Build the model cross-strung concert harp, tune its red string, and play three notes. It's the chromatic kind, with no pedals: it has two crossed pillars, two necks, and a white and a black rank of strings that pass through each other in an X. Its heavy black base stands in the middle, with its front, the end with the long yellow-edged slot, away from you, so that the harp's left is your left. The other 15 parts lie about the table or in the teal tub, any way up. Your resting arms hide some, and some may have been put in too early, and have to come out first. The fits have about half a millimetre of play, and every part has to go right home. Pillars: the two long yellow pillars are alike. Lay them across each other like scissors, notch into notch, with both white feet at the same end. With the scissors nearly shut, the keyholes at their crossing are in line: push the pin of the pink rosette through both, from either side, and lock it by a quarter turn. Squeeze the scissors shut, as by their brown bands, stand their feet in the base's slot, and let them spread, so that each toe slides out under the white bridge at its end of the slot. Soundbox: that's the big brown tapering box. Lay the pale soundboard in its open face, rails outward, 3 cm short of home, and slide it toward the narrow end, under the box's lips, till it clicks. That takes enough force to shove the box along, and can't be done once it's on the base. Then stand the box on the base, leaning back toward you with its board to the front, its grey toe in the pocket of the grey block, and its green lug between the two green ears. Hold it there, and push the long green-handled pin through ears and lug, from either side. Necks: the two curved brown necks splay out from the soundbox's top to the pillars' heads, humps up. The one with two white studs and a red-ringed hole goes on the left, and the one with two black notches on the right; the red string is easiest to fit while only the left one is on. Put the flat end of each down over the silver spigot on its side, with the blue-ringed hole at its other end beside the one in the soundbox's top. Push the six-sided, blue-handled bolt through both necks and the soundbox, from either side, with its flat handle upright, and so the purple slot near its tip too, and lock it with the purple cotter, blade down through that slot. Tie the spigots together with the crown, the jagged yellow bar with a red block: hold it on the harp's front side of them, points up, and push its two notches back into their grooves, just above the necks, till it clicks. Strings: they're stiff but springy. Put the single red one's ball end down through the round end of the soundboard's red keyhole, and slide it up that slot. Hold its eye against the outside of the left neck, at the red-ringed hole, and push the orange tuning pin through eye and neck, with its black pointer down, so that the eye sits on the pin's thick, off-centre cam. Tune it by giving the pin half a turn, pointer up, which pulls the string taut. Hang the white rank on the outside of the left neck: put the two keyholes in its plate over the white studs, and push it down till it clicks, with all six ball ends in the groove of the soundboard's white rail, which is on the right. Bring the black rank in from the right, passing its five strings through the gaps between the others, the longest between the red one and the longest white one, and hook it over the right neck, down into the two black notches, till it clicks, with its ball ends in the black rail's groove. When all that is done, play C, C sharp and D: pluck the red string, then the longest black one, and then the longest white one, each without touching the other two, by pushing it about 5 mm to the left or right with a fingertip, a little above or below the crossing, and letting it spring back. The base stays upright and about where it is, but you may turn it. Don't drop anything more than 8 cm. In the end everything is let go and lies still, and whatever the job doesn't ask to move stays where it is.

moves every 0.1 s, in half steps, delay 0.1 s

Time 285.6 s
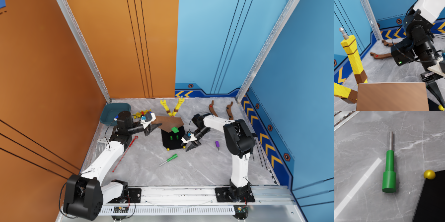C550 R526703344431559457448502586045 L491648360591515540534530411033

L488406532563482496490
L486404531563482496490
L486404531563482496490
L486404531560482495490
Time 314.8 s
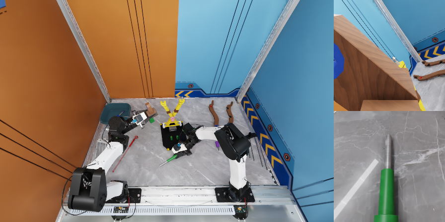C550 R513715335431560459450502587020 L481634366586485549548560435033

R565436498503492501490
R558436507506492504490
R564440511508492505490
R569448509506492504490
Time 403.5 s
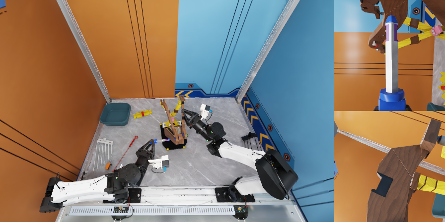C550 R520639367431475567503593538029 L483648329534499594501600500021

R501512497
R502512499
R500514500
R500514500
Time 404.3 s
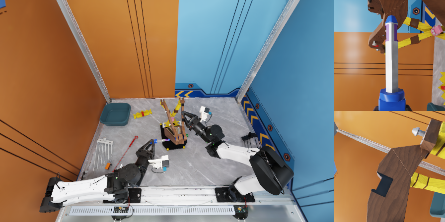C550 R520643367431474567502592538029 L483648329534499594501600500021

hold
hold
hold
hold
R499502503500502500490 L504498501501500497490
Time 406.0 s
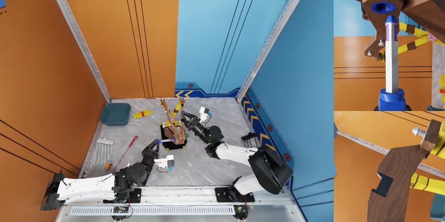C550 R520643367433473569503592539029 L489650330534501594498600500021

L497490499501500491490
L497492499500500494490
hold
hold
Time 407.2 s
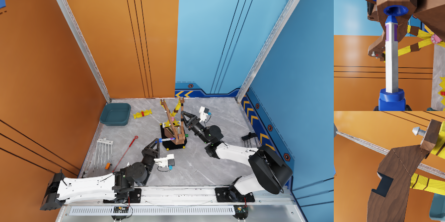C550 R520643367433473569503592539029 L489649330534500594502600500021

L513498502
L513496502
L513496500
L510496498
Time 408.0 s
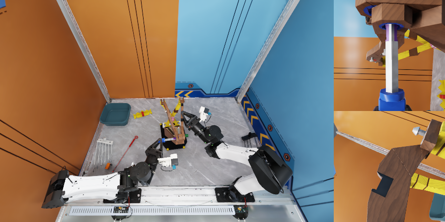C550 R520643367433473569503592539029 L493649331534499594502600500021

hold
hold
hold
L500496500499500503490
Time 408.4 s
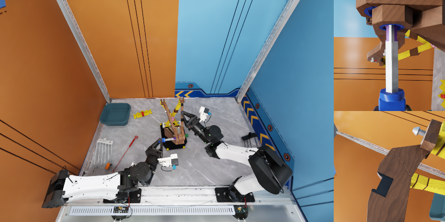C550 R520643367433473569503592539029 L493649331534499594501600500021

L500492500
L500490500
L499492498499500504490
L499494498
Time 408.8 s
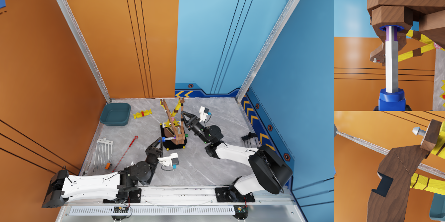C550 R520643367433473569503592539029 L493647331534499594502600501021

L499492498
L499496498
hold
L498506501
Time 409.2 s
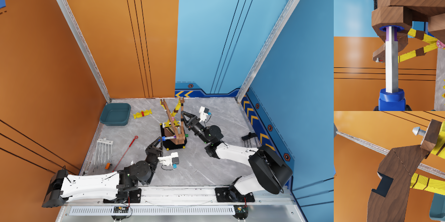C550 R520643367433473569503592539029 L493645331533499594502600501021

L498506501
L498506501
L498504501
hold
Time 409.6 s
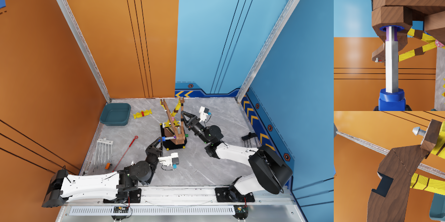C550 R520643367433473569503592539029 L493646331533499594500600501021

hold
hold
hold
hold
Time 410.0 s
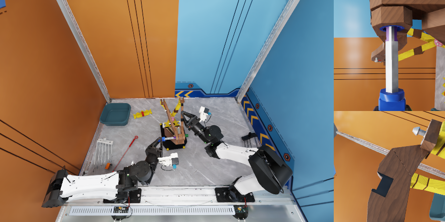C550 R520643367433473569503592539029 L493646331533500594499600500021

L506498500501500497490
L511496500
L515496501
L513494502
L513494502502500493490
L513496502
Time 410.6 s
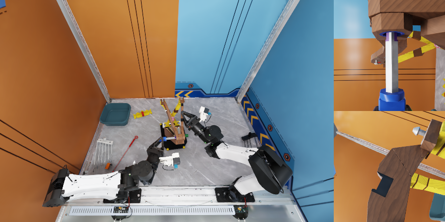C550 R520643367433473569503592539029 L494646331533500594499600500021

L515498501
L518500502
L513500502
L509500501
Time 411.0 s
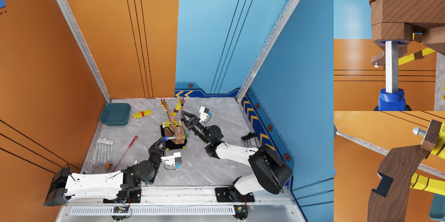C550 R520643367433473569503592539029 L496646331533499594500600501021

L506500500
L504500499
hold
hold
hold
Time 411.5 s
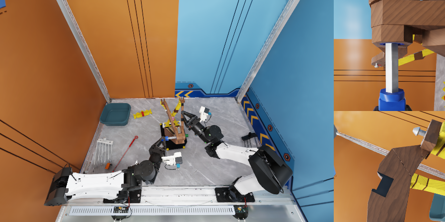C550 R520643367433473569503592539029 L497646331533499594501600501021

hold
hold
hold
hold
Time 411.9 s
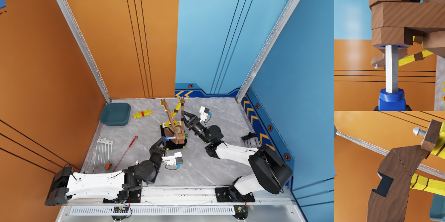C550 R520643367433473569503592539029 L497646331533499594501600501021

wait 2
L504500501
L509498501
L513498502
L515496501
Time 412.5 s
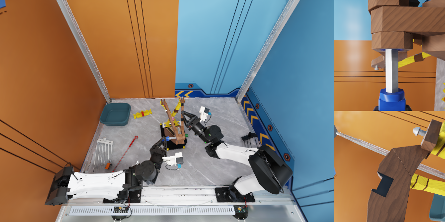C550 R520643367433473569503592539029 L498646331533499594501600501021

L515498501
L515498501
L511498500
L509498501
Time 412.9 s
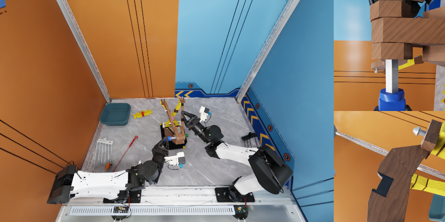C550 R520643368433473569504592539029 L500646331532498595502600501021

L506498500
L504500501
L504500501
L504500501
L504500501
L504500499
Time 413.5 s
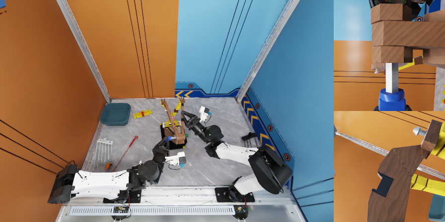C550 R520643368433473569504592539029 L500646331532498595502600501021

hold
hold
hold
L508500499
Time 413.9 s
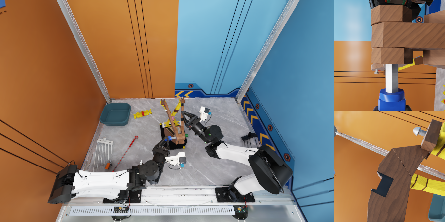C550 R520643368433473569504592539029 L501646331532498595501600501021

L515498501
L522498501
L522500501
L517500500
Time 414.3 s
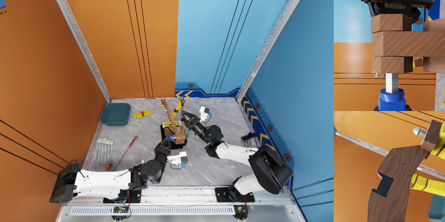C550 R520643368433473570504592539029 L502646332532499595500600501021

L515502499
L515502499
L517502500
L519502499
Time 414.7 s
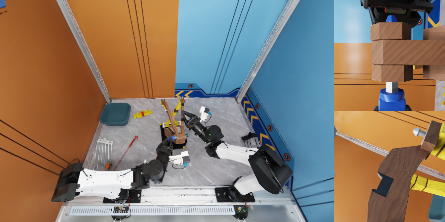C550 R520643368433473570504592539029 L504646332532499595500600501021

R495500498 L516504498
R494500496 L515504499
R494500494 L512504498
R494500494 L512504498
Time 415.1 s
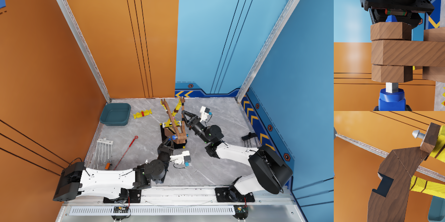C550 R521643368434473570504592539029 L505645332531499595501600501021

R494500496 L512504498
R494500496 L512504498
R494500496 L510504498
R494500496 L512504498
R494500496 L512504498
R494500496 L510504498
R494500496 L510504498
R494500496 L512504498
R494500496 L512504498
R497502497 L506500498498504505490
R499502498501500502490 L500496500497506510490
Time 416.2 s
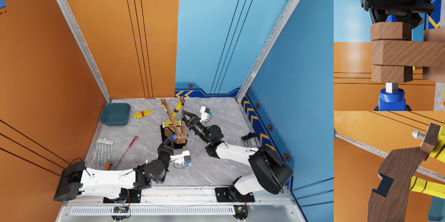C550 R521643368434473571504592539029 L505645332530499595501600501021

R499502498 L499496498497506510490
L502498499502506506490
L506500500508504504490
L509500501503504501490
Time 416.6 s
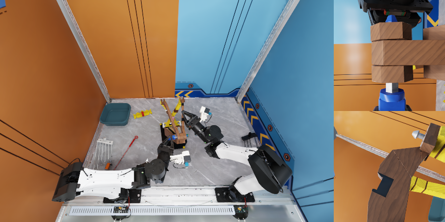C550 R521643368435473571504592539029 L505645332531500595497600500021

L511500500497504499490
L511502500490504497490
L511502500486504497490
L513502500493506498490
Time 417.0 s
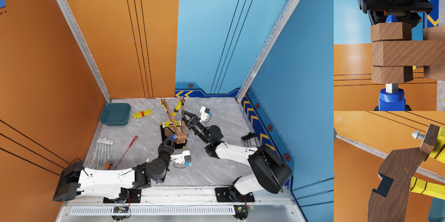C550 R521643368435473571504592539029 L506645332530501595496600500021

L513504500501506497490
L513502500508506497490
L513502500512506498490
L510502498506506498490
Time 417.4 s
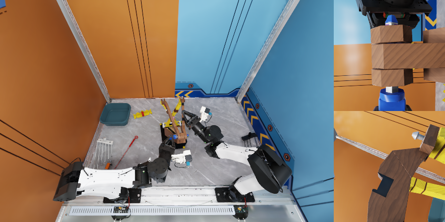C550 R521643369435473571504592539029 L506645333530503595496600499021

L508502499499506496490
L506504498497506497490
L506502498497506497490
L506502498497506499490
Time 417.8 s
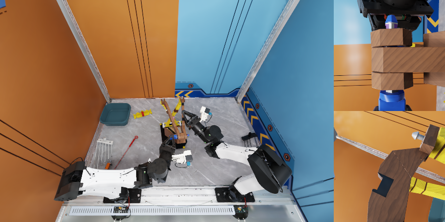C550 R521643368435473571504592539029 L507645333530501595497600500021

L506502498500506500490
L506502498
L506502498
L506502498
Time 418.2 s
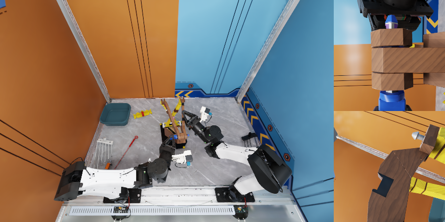C550 R521643368435472571504592539029 L507645333530501595497600500021

L504502499
L504502499
L504502499
L504502499
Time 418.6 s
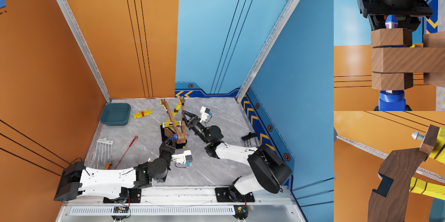C550 R521643368435472571503592539029 L507645333531501595497600500021

L504502499
L504502499
R497502499500500500490 L506500498503504501490
R498500501500502500490 L506500500507506502490
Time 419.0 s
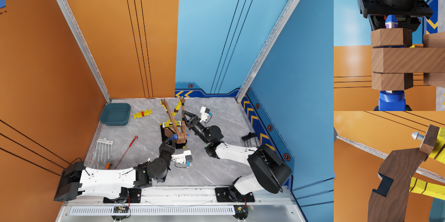C550 R521643368435472571503592539029 L507645333532501595497600500021

L506500500503506501490
L509500501496504501490
L511500500492502501490
L510500498487502500490
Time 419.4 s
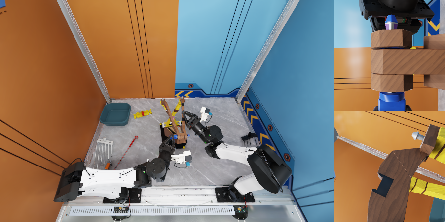C550 R521643368435472571503592539029 L507645333533500594497600501021

L510500498492502503490
L508500499499502503490
L508500499
L508500499
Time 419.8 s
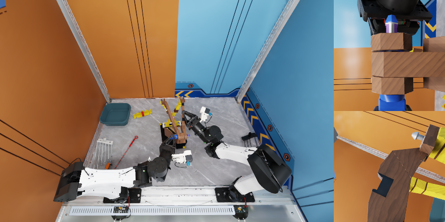C550 R521643368436472571503592539029 L508645333533502594497600499021

L510500498
L508500499
L508500499
L508500499
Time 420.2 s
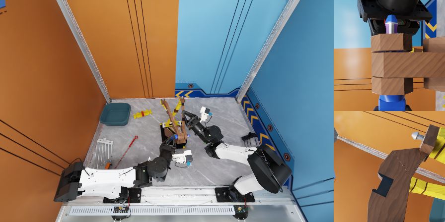C550 R521643368436472571503592539029 L508645333533502594497600499021

L506500500
L506500498
L506500498
L506500498
L506500498
L506500498
L506500498
L506500498
L506500498
L506500498
R498500501499500498516 L506500498
R498500501499500498516 L506500498
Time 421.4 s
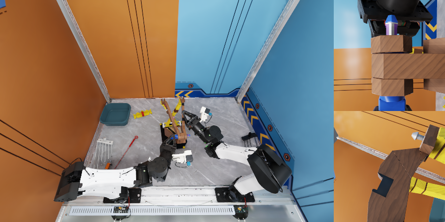C550 R521643368436472571503592539029 L508645333533502594497600499021

R498500501499500498514 L506500498
R519500518501512497500 L506500498
R529500528501516497500 L504500499
R526500525501516497500 L504500499
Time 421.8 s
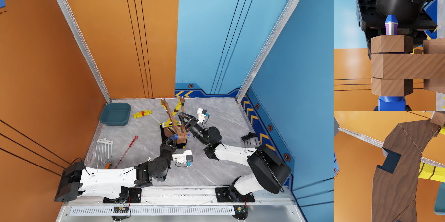C550 R517643365431472567500592538044 L508645333533501594497600499021

R519500518501512497500 L504500499
R513498512501510497500 L504500499
R509496507502506499500 L504500499
R505494502
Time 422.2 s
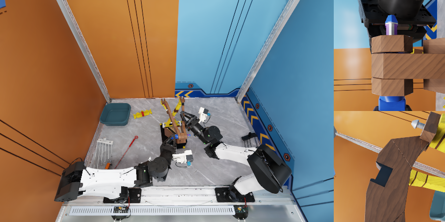C550 R519644367434474570503593538044 L508645333533502594497600499021

R503492501
R502492499
R499494498
R499494498
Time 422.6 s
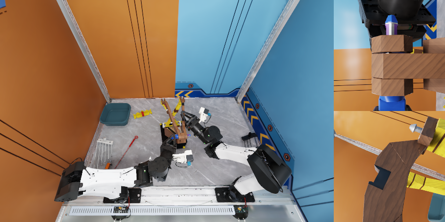C550 R520644368435474571504593538044 L509645333533502594497600499021

R499494498
R499494498
R499494498
R499494498
R499494498
R513500483503500501510
R528508466502500499510
R545520465500504489506
R553532470497510480500
R551510500499518468500
